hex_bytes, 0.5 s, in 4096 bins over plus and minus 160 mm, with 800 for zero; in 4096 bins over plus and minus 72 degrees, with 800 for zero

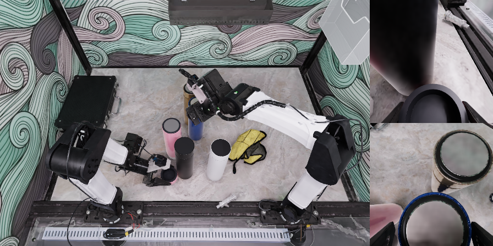R 43 656 494, -36 80 48, 79 -1 61, 91. L -72 833 312, 87 47 -13, -14 -1 -99, 66. Camera 858, -1 83 55, 100 1 0

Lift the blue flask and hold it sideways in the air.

7FA7EC8268068058052059BE8406DD8C082A94A372
